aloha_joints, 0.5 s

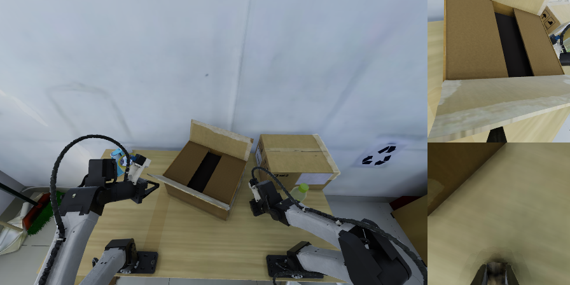R joints 29 71 24 -12 3 6, 241 -191 21, 48 19 -86, 37 -93 0, 19. L joints 5 46 52 -60 43 13, 198 212 235, 49 -64 -59, -51 -76 41, 0. Camera -109 11 810, 68 0 -74, 2 -100 2
[0.085, 0.796, 0.906, -1.045, 0.750, 0.222, 0.00, 0.498, 1.241, 0.418, -0.214, 0.060, 0.099, 0.21]

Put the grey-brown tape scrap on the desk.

[0.086, 0.809, 0.906, -1.046, 0.752, 0.223, 0.00, 0.498, 1.240, 0.422, -0.212, 0.060, 0.099, 0.41]
